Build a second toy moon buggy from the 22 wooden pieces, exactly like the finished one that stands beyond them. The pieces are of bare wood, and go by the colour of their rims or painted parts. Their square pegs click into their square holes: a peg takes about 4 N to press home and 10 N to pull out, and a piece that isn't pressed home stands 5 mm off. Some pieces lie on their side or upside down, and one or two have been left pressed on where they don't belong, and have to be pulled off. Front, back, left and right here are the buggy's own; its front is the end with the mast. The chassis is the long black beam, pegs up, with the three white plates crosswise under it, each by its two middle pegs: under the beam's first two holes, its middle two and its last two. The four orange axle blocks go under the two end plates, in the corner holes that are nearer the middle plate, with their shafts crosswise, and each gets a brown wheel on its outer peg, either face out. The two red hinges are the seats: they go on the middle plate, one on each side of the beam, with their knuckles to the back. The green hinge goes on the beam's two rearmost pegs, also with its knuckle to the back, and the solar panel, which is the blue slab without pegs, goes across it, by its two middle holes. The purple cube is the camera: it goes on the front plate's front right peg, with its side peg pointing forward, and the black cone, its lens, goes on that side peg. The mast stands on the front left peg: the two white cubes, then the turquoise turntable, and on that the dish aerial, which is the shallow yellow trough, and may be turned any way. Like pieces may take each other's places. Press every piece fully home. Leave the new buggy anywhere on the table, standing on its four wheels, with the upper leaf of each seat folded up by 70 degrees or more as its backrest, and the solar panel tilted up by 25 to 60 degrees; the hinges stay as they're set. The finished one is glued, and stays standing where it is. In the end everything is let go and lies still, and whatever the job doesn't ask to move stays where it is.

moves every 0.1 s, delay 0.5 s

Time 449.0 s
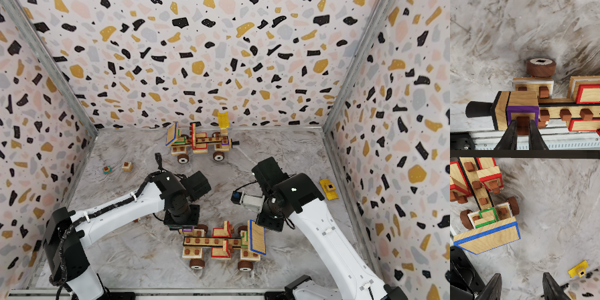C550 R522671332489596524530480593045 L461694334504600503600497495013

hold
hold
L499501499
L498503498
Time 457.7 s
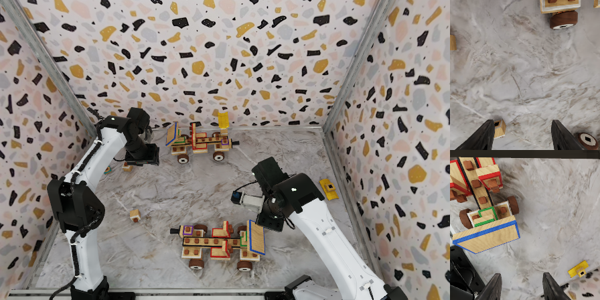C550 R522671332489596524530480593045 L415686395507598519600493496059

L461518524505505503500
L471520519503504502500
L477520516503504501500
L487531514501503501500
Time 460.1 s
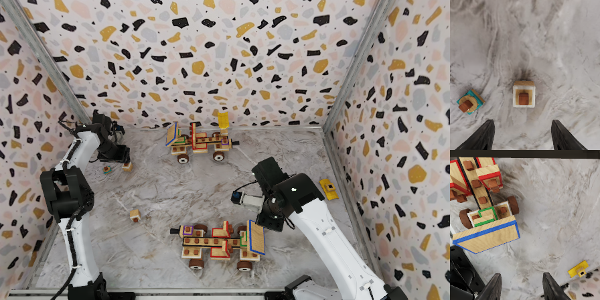C550 R522671332489596524530480593045 L381706411503597526599499490059

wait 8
L501506501
L502514503
L502524506500501499500
L502531509
L502532510
L502530510
L502522509
L502516509
L503510507
L503508506
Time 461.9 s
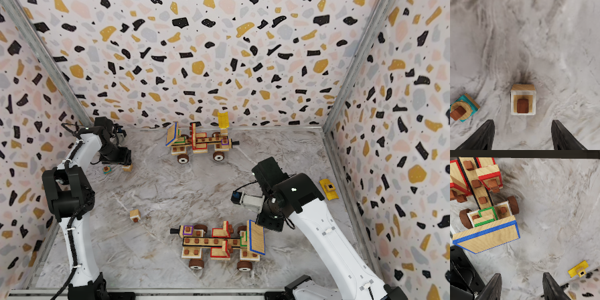C550 R522671332489596524530480593045 L382713412504597525599498490059

L503507504500500500488
L503507503500500500488
L503506503500500500493
L503504503
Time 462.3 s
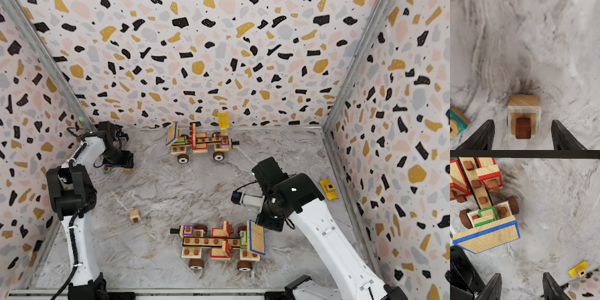C550 R522671332489596524530480593045 L381717413504597525599499490059

L502503503
L501502502
L501501502500500500492
L501500501500500500492
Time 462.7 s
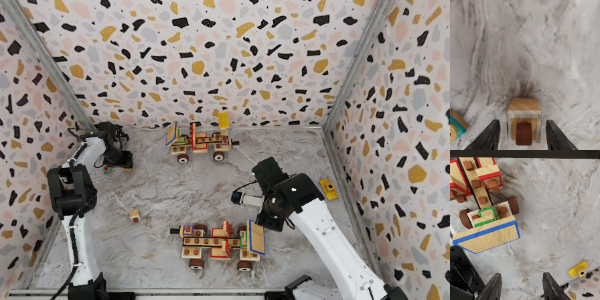C550 R522671332489596524530480593045 L381718413504597525599499490047

hold
L501498501
L501497501
L500497501
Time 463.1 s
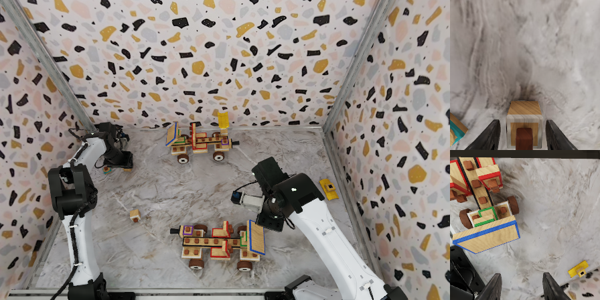C550 R522671332489596524530480593045 L381719414504597525599499490044

L500497501501500500460
L500497501501500500460
L499497501501500500470
L499497501501500500470
L499497501501500500470
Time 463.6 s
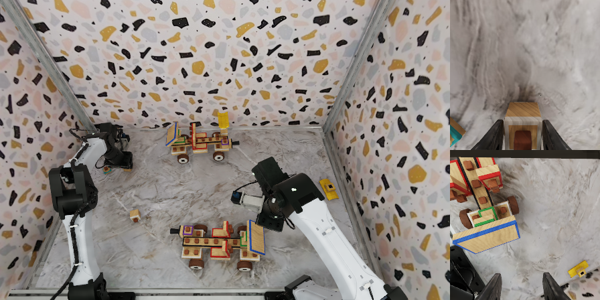C550 R522671332489596524530480593045 L382720413504597525599498490040

L500497501
L500497501
L500497501
L500498501
L500498501
L500498500
L500498500
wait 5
